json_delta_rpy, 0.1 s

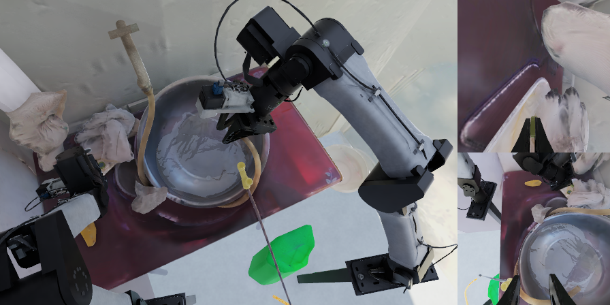R 304 58 283, -14 67 -73, 98 18 -2, 31. L 400 437 36, 67 37 -64, 65 11 75, 7. Camera 36 98 771, 42 -7 -91, -17 -98 0

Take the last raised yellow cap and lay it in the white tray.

{"right": {"grip": 0.33}, "left": {"position": {"x": 0.0, "y": 0.2, "z": -0.3}, "grip": 0.22}}
